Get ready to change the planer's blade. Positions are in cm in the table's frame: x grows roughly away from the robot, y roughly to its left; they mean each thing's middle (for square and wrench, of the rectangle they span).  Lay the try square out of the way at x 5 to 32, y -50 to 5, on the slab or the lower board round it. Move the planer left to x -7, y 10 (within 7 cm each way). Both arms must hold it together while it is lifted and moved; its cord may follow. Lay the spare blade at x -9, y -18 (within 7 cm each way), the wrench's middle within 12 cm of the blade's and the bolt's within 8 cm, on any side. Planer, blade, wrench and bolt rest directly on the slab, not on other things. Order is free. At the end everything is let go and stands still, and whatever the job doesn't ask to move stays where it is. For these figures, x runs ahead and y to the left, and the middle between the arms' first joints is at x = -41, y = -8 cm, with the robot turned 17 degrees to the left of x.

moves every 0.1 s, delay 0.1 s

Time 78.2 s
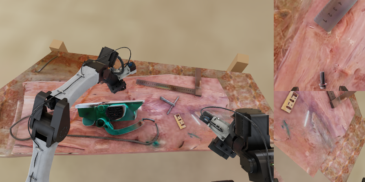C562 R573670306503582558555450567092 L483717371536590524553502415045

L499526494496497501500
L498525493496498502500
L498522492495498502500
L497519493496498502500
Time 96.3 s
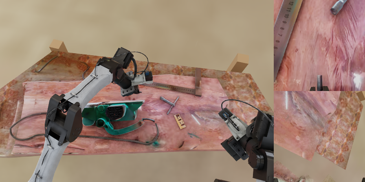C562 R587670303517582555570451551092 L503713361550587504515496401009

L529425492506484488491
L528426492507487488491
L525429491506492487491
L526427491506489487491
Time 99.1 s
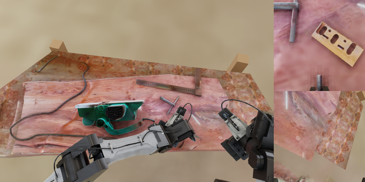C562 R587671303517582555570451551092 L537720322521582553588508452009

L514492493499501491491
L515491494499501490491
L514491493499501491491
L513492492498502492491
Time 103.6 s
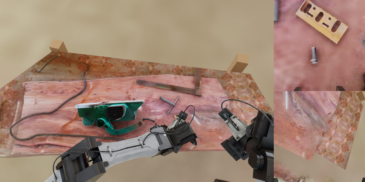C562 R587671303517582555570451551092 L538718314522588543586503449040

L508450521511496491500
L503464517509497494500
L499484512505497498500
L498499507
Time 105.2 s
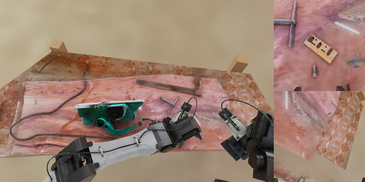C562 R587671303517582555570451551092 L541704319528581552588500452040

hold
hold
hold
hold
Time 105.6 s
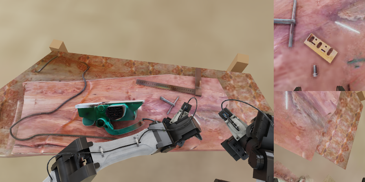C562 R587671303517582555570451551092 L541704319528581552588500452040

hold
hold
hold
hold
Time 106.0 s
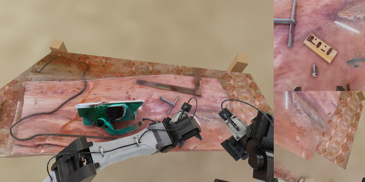C562 R587671303517582555570451551092 L541704319528581551588500452040

hold
hold
hold
hold
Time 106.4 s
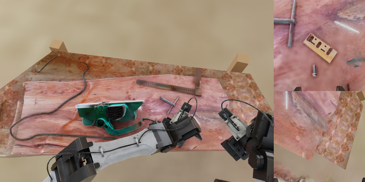C562 R587671303517582555570451551092 L541704319528581551588500452040

done
